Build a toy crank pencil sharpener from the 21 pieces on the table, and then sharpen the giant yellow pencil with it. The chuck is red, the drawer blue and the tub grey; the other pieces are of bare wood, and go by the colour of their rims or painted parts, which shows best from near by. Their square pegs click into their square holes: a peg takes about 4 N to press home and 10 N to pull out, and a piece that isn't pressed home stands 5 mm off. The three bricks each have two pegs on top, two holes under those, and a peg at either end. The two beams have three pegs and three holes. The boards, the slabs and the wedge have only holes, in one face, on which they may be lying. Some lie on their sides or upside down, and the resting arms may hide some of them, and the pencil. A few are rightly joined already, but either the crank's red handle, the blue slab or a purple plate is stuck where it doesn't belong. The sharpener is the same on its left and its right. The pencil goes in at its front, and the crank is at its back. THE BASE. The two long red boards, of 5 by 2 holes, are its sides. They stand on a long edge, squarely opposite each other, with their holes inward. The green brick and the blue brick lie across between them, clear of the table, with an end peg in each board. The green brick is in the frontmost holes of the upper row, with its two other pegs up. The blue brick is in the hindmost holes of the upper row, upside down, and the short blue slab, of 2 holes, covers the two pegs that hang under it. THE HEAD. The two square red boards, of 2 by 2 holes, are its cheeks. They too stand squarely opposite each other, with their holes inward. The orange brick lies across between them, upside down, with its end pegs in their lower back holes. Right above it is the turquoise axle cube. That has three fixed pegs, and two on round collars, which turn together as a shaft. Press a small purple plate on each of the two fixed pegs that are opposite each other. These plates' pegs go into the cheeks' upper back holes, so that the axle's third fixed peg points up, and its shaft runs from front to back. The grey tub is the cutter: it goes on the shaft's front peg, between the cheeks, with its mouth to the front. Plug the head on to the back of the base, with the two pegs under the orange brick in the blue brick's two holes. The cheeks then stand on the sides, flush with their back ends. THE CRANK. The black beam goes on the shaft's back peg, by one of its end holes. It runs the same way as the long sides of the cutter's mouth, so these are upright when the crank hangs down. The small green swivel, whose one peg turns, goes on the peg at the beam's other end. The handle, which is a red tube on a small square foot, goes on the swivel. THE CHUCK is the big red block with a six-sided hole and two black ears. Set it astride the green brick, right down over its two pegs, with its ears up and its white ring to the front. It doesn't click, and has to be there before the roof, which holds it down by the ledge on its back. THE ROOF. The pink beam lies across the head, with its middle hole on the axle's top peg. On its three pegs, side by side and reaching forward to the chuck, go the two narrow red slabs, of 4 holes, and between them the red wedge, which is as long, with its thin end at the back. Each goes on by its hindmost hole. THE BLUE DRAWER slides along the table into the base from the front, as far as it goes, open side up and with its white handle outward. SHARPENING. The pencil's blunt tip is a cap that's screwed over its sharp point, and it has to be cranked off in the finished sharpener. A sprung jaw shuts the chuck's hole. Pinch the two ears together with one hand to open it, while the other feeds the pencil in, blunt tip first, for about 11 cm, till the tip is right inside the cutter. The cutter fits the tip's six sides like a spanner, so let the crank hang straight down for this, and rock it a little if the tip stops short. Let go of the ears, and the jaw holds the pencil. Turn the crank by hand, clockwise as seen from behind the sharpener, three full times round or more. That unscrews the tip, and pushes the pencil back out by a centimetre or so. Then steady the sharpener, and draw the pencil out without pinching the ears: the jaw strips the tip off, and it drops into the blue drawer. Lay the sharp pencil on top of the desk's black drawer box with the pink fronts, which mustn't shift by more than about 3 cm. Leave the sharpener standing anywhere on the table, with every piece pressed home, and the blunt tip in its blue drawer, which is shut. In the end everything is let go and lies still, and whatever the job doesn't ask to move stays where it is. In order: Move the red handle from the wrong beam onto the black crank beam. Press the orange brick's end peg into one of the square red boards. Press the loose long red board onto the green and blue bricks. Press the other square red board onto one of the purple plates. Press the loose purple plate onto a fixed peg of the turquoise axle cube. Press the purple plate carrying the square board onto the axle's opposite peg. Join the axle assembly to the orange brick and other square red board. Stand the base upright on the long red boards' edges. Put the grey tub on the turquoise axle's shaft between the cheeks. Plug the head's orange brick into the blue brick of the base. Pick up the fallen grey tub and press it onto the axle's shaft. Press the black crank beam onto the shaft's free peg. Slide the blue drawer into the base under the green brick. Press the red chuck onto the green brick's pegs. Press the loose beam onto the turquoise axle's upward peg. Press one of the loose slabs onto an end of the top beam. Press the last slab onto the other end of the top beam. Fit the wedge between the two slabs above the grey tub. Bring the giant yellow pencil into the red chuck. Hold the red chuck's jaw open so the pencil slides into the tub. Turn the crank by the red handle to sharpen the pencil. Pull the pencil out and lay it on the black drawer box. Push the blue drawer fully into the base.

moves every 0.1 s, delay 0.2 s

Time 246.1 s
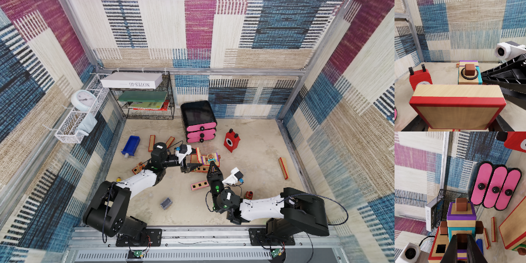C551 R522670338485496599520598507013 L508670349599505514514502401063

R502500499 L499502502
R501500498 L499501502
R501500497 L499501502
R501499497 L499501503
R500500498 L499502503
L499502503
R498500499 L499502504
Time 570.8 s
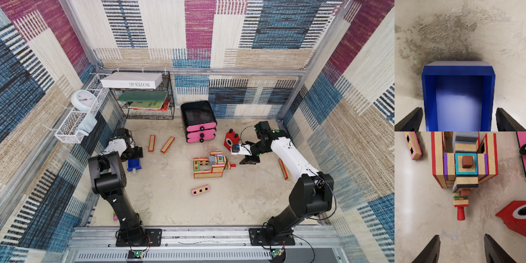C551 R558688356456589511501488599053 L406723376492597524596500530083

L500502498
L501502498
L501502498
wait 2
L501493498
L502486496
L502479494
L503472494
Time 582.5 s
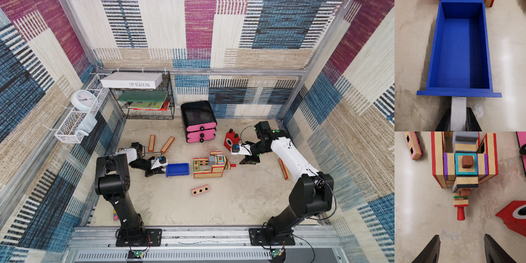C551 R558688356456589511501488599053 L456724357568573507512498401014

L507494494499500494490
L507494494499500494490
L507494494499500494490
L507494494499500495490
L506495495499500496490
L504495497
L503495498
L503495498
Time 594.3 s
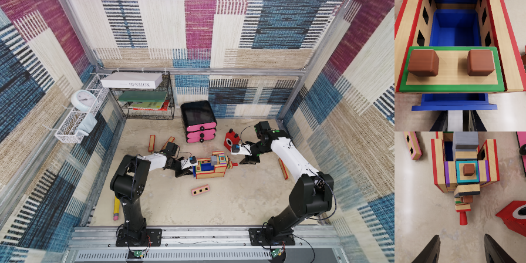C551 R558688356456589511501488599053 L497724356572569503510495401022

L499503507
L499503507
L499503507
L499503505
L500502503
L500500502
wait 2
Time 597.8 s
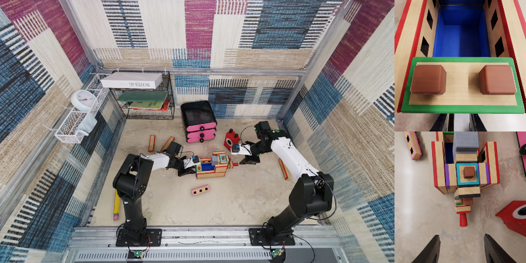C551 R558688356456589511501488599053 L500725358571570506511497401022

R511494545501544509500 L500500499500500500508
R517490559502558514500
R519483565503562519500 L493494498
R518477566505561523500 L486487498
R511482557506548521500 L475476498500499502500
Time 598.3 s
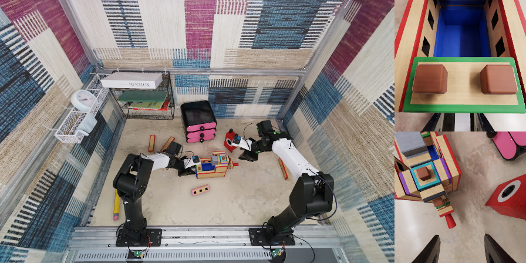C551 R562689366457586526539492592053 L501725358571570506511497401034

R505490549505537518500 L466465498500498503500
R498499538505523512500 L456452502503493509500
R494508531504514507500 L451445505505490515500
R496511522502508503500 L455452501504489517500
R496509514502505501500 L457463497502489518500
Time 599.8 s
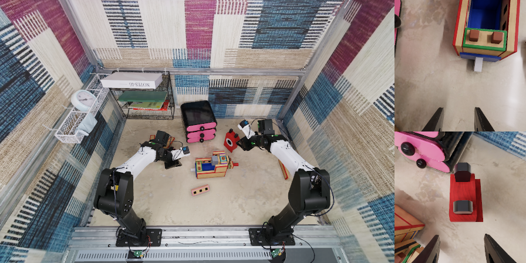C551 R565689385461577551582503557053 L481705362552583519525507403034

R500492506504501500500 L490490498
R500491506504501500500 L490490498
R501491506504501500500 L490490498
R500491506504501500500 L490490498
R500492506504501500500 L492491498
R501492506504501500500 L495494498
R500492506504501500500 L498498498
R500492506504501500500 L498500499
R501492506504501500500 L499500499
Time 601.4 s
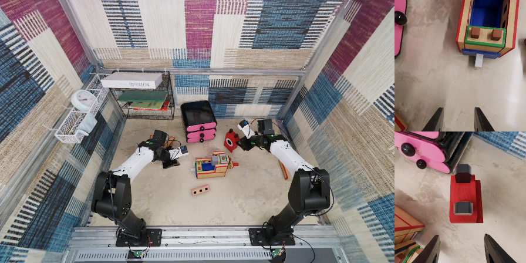C551 R564689385461576551581503558053 L478702361551583521527508404034

R491507524506501500500
R492502521506501500500
R493498520507501500500
R495494518507502500500
R496495515506502500500
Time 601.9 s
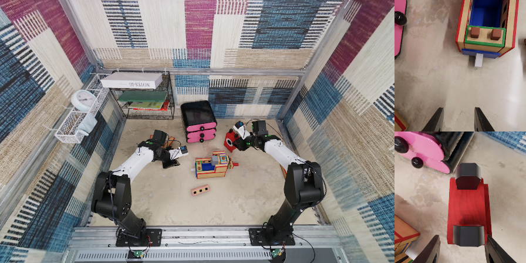C551 R561695389461577551581503559053 L478702361551583521527508404034

R497494513505501500500
R497494512505501500500
R497495512504501500500
R497495512504501500500
R497495512504501500500
R497495511504501500500
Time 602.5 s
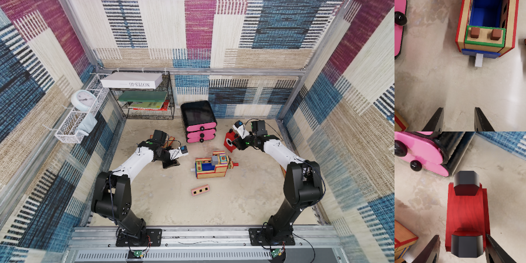C551 R561695390461576552581502558053 L478702361551583521527508404034

R497495511504501500500
R498495509504501500500
R499496507503501500500
R500496505
R500497504
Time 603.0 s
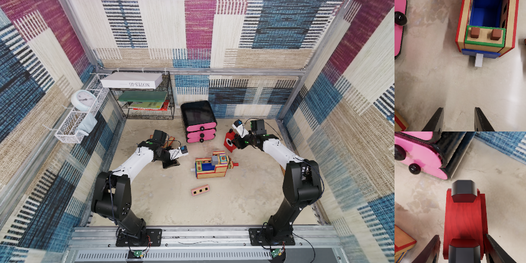C551 R560695392461575553581501558053 L478702361551583521527508404034

R500497504
R500497504
R499497504
R499497504
R499497504
R500498503
R500498503
R499498503
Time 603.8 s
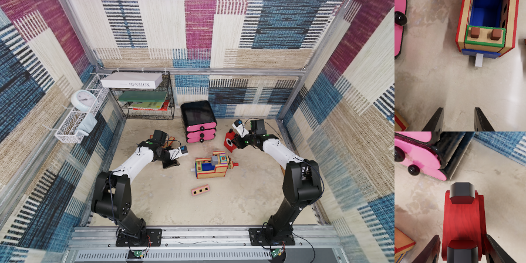C551 R560695392461575554582500558053 L478702361551583521527508404034

R500498503
R500498503
R500498502
R500499502
R500498502
R500499502
R500498503
R500499502
R500499502
R500498502501500500460
R500498502501500500460
R500499502501500500465
R500499502501500500466
R500499502501500500466
R500499502
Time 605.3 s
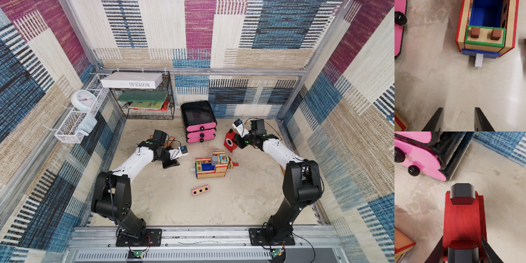C551 R560694393461575554582500558035 L478702361551583521527508404034

R500499502
R500499502
R500499502
R500499502
R500499502
R500499502
R500499502
R500499502
R500499502
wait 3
R499489502 L490491499500496504500
R499479504 L480482498501492507500
R499459504 L465467493502485513500
R499440503 L454458488502480516500
R498422501503502502490 L456463484500480516500
R498415498502504503490 L460474482498482514500
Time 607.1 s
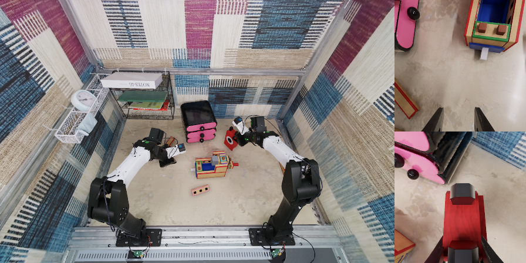C551 R560690395462575554582500557035 L472694361543585529533514407034

R499415493501508506490 L469490483495486511500
R499415490501511508490 L475497484494488509500
R498419488501515511490 L484501490495492506500
R498422487501517513490 L491501494497495504500
R484431481500519513490 L495502497498496502500
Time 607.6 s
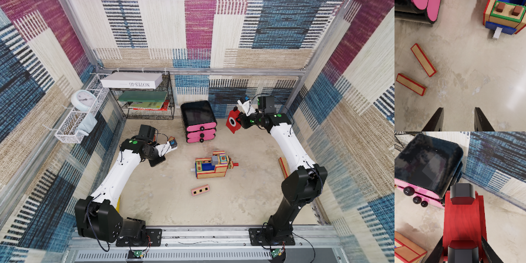C551 R560654399463567565586499551035 L460683357526589537546522414034

R471439474499521512490 L496502499499497501500
R453468464497520506490 L498501500
R444491459495519500490 L498501500
R446513456495518493490 L498502500
R453517456498517488490 L498502500
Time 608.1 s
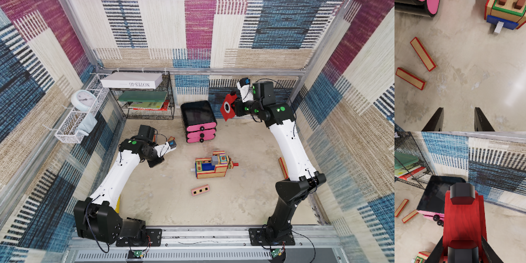C551 R545630392467559574593507535035 L458683356523590537548522415034

R462515456503517487490 L498502500
R467514456505517487490 L498502500
R472521455505517490490 L498502500
R474528455504517492490 L499502500
R483542461498518496490 L499502500
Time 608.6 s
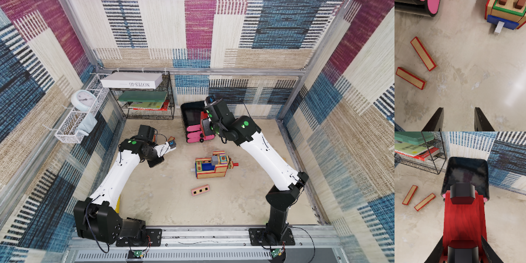C551 R515638371480566573596496529035 L458683356523590537548522415034

R489550468494519501490 L500502500
R499549477492519503490
R505545482493517503490
R508533488496515503490
R508525490498512502490
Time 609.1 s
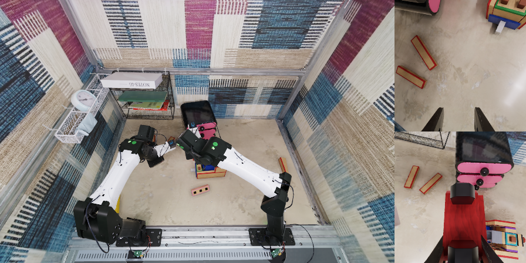C551 R501658355491574567598495518035 L458683356522590537549522416034

R506516494501509503490
R506513498503507502490
R508510500503505501490
R509504501504504501490
R508495502505503501490
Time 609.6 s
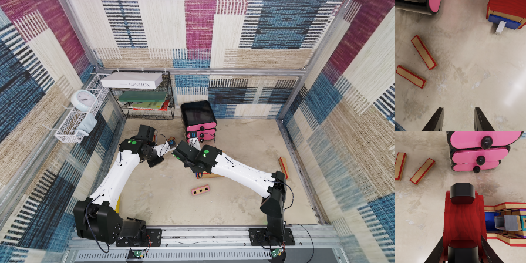C551 R501672351496578562600498509035 L458683356522590537549522416034

R509489501505503501490
R509486501505503501490
R511486500505502500490
R512486500504502500490
R512487500504502500490
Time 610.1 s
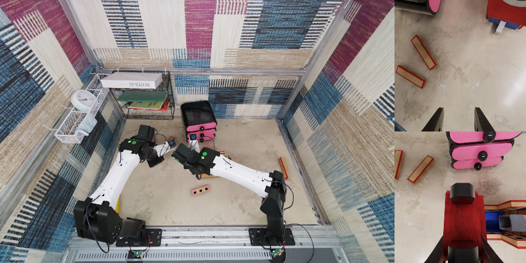C551 R500675351496578562600499508035 L458683356522590537549522416034

R512486500504502500490
R512486500504502500490
R512486500504502499490
R513486500504502499490
R513486500504502499490
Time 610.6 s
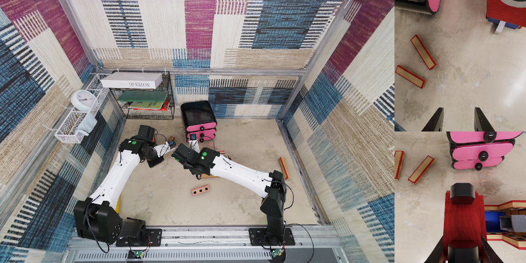C551 R500676351496578562600499508035 L458683356522590537549522416034

R513486500504502499490
R513486500504502499490
R513486500504502499490
R512486500504502499490
R511486500504502500490
R508490500503502499490
R506495500
R505498500
R504499500
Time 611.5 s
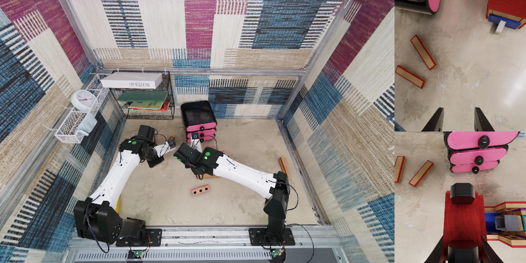C551 R502672351496576565600500507035 L458683356522590537549522416034

R504498500
R504498500
R510499499
R516500499
R516503499
R511502502
R504503504503501502490
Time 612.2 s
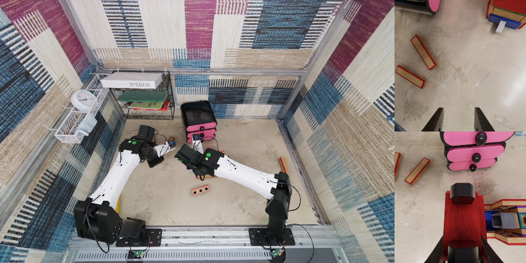C551 R505674350498577564600497507035 L458683356522590537549522416034

R502505505503501502490
R502503505
R502498505
R501493505
R502493505
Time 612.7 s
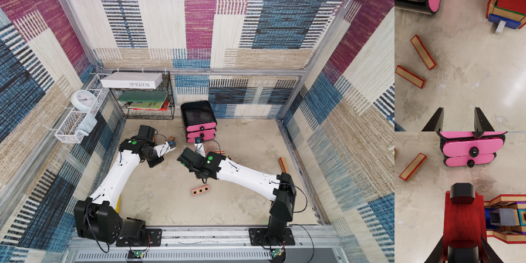C551 R506677349498577564600497507035 L458683356522590537549522416034

R503494504
R503494504
R503494504
R503495504
R503495504
R503495504
R503495504
R503495504
R503495504
R503496503
R502498502
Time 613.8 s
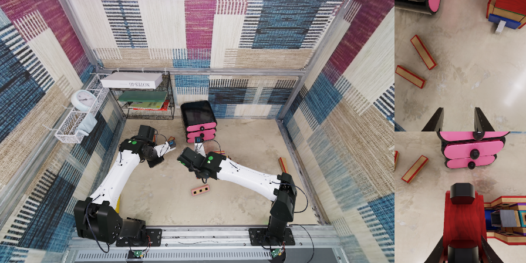C551 R506676349497576565600499507035 L458683356522590537549522416034

hold
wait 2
R502503502499499500490
R503505503499498501490
R503504502
R499502501
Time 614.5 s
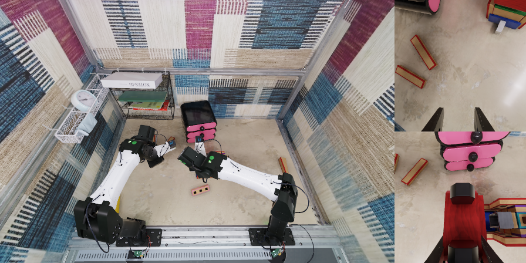C551 R507676350497575566600499506035 L458683356522590537549522416034

R495500499498498502490
R495501498498498502490
R496502498498498502490
R496502498498498502490
R496502498498498501490
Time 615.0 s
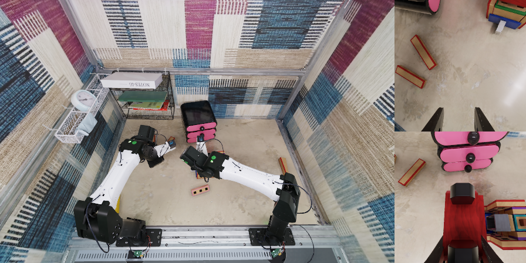C551 R508676351497575566600498506035 L458683356522590537549522416034

R496502497497499501490
R496502497497499501490
R496502497497499502490
R496502497497499502490
R496502497497499502490
R496502497497499502490
R494502496497499501490
R493502494
R494501495
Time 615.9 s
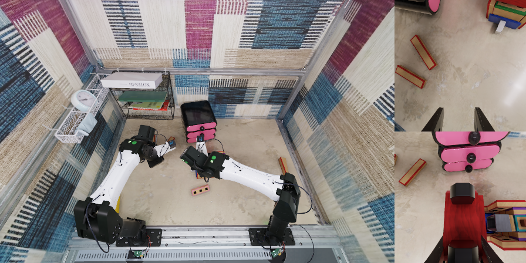C551 R508676351496575566600499507035 L458683356522590537549522416034

R495502496
R496502497
R496502497
R495502497
R495502497
R495502497
R495502497
R495502497
R495503498
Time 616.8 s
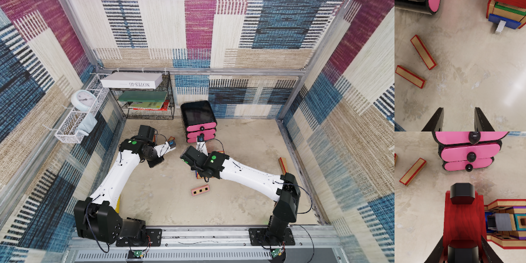C551 R508676351496575565600499507035 L458683356522590537549522416034

R496504497
R496504497
R496504497
R496504497
R495504497
R495504497
R495504497
R496505498
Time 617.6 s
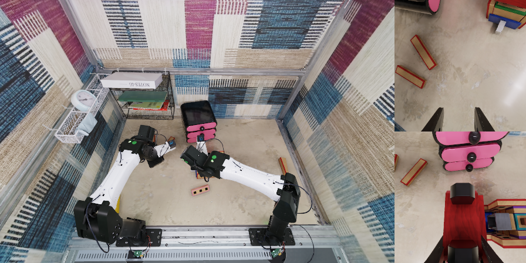C551 R508676351496576565600500507035 L458683356522590537549522416034

R496506498
R496506498
R496506498
R496506498
R496506498
R496506498
R497505498
R498505499
R499503500
hold
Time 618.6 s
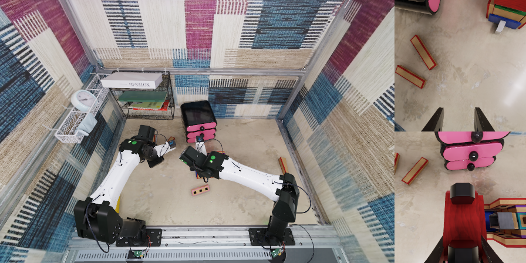C551 R507676350496576565600500507035 L458683356522590537549522416034

hold
R500505501
R500508501
R500511501
R500514501
R500517502
R500518502
R500517502
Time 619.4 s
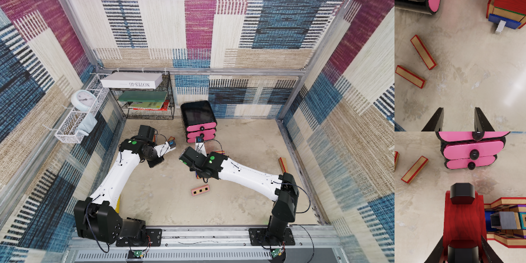C551 R507678350496576565600500507035 L458683356522590537549522416034

R500517503
R500521503
R500524503
R499526503
R499529503
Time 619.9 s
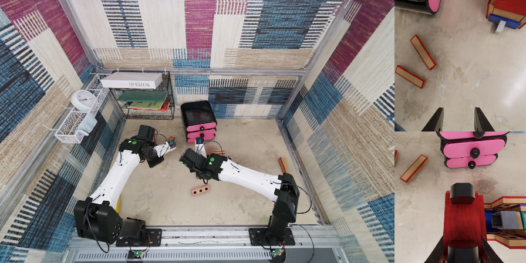C551 R507679350495576565600499508035 L458683356522590537549522416034

R499530503
R499529502
R499521501
R500512501
R501512501
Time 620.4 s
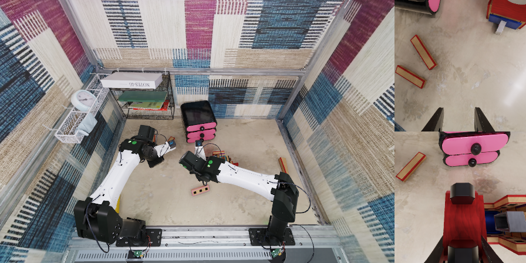C551 R507684350496575566600499508035 L458683356522590537549522416034

R501512501
R500512500
R500511500
R500511500
R501511501
R501511501
R501511501
R500511500
R500511500
R500511500
R500510500
R500510500
R500510499
R500510500
R500509500
R500509499
R500509499
R500509500
R500509500
R500508500
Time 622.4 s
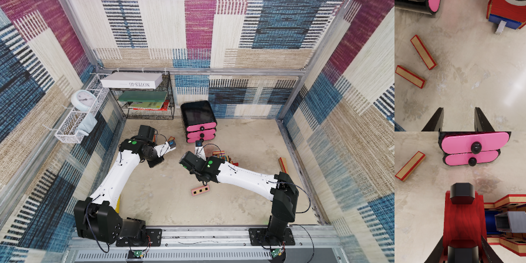C551 R507685351496575566600499507035 L458683356522590537549522416034

R500508499
R500508500
R500508500
R500508500
R500508500
R500508500
R500507499
R500507499
R500507500
R500507500
R500506499
R500506499
R500506500
R500506500
R500506500
R500506500
R500506500
R500504499
R500502499
R501501500
R501500500
R501500500500500500522
R501500500500500500522
R501500500500500500521
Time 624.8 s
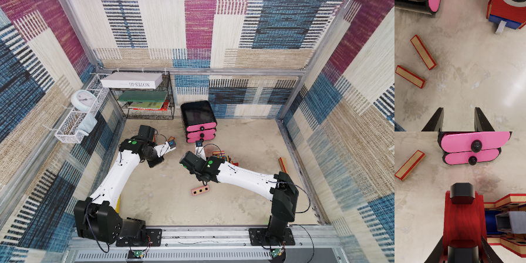C551 R507685351496576565600499507036 L458683356522590537549522416034

R503501499
R504502499
R505503499
R505503498
R505503498
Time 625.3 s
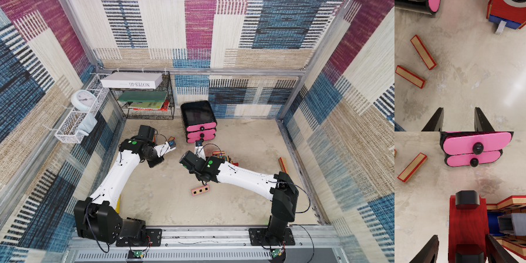C551 R506685351494575566600501507057 L458683356522590537549522416034

R505496491
R505489484
R508474472498500497500
R512459463
R531443476497505498500
R549434492495509499500
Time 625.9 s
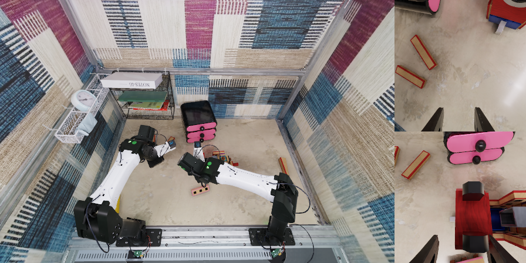C551 R504682347494576565600501508057 L458683356522590537549522416034

R567437511492513499500
R580450521488515497500
R588476520485515496500
R589495514483513497500
R585522504482511499500 L507484499498501500520
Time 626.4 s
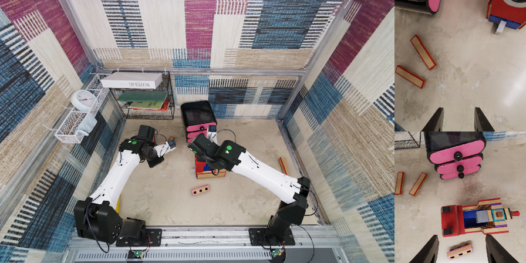C551 R519657351496577564599510494057 L458683356522590537549522416034

R578538499483509501500 L515468498496501501520
R560545493486506503500 L535461491491502502511
R542540495491504505500 L549465479486503503500
R524527496495501505500 L557494462480502507500
R515518496497500505500 L556518452477500511500
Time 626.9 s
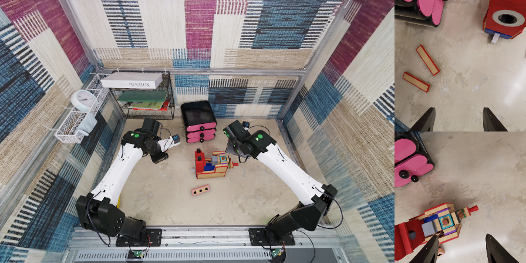C551 R553666355508587548595508470057 L466673357524591534545521413053

R507508496499498504500 L551535446478499514500
R505504496499498502500 L547538449483498516500
R502501495 L538546456489497515500
R503501494 L531557460492497515500
R504502493 L518567469495496513500
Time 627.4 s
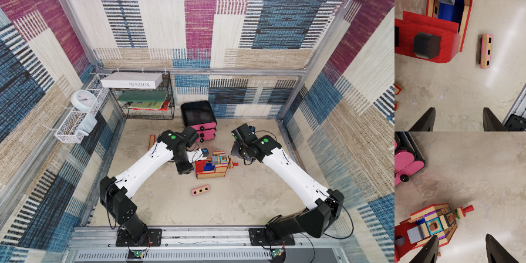C551 R557672355504588547594513468057 L493682338513599510533505406053

R504502493 L513570480499496510500
R504502493 L508559492502496505500
R505502493 L506548499504496502500
R505502493 L506534505504497500500
R505502493 L504527505504498500500
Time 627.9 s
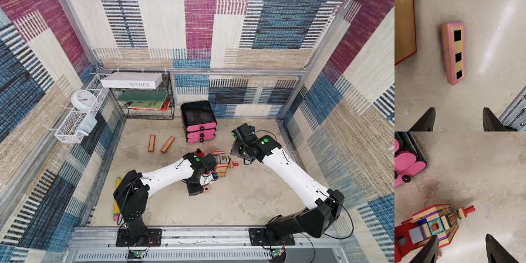C551 R557671355504588547594513468057 L498708324497600500531501405053

R505502493 L503516505503498500500
R505502493 L501509503
R505502493 L500503502
R504502494 L499502501
R503502495 L497498501501499501500
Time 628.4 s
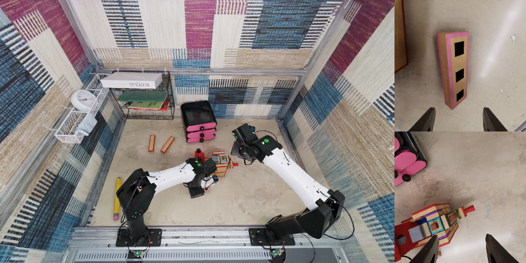C551 R557671355503588547594513469057 L500716325499600503533503406053

R502503496 L497494502
R502503496 L497494502
R502503496 L497495502
R502503496 L498495502
R502503496 L498495501
R502503496 L498495501
R502502497 L497495501
R501502498 L497494502
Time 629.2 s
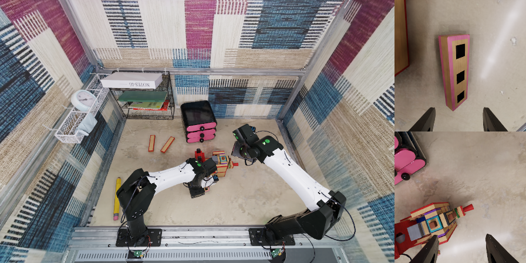C551 R557671354503589546594513469057 L500716325499600503533504406053

L497494501
L497495501
L498495501
L498495502
L497495501
L497495502
L496502503
L494509504500499502500
L494516504
L493523503
L494524502
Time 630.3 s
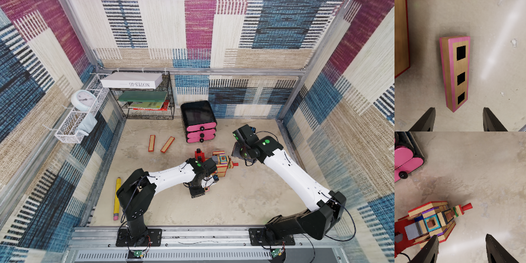C551 R558672354504589546594512469057 L501716326500600504533504406053

L496521502
L497515503
L497512503
L496508503
L495506502
